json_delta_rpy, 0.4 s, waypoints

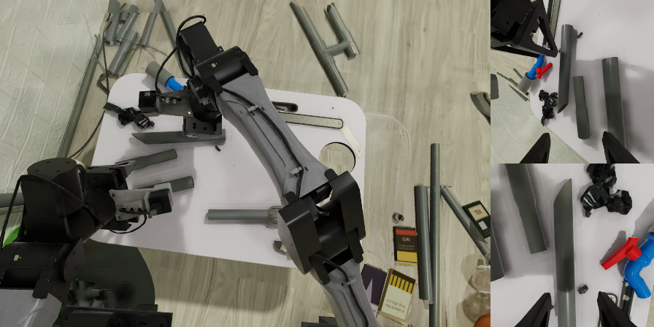R 410 116 71, -1 39 -92, 100 9 3, 48. L 275 200 123, 61 -25 -75, -79 -17 -59, 54. Camera 153 -6 759, 25 1 -97, 7 -100 0

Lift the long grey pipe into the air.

{"right": {"position": {"x": -12.3, "y": 7.2, "z": -1.0}, "rotation": {"roll": 0.7, "pitch": 2.7, "yaw": 1.2}, "grip": 0.53}, "left": {"position": {"x": 11.6, "y": -4.9, "z": 10.4}, "rotation": {"roll": -1.4, "pitch": -4.0, "yaw": -1.7}, "grip": 0.59}}
